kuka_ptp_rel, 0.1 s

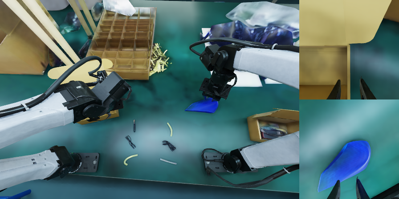R joints 15 99 65 -65 9 47, 257 -265 66, -11 -18 -98, -49 -84 21, 22. L joints -46 80 48 -43 -23 -56, 237 161 93, 45 10 -89, 23 -97 0, 27. Camera 39 -2 570, 39 1 -92, 0 -100 -1

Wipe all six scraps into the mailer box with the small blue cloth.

R: PTP_REL {A1 -0.10, A2 0.01, A3 -0.06, A4 0.08, A5 0.01, A6 -0.09}
R: GRIP(21.5)
L: PTP_REL {A1 0.02, A2 0.04, A3 0.05, A4 0.00, A5 0.00, A6 0.02}
L: GRIP(25.7)
